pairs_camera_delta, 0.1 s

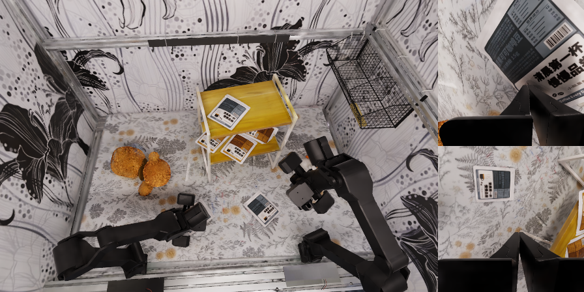R 233 122 769, -25 26 93, -63 -78 4, 0. L -125 267 951, 4 5 100, -12 99 -5, 0. Camera 971, 0 -53 -85

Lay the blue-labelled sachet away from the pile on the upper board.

R: position x=+0 y=+0 z=+0 rotation rx=+0.1 ry=+0.1 rz=+0.1 | L: position x=+0 y=-3 z=-6 rotation rx=-0.1 ry=+0.1 rz=+0.0
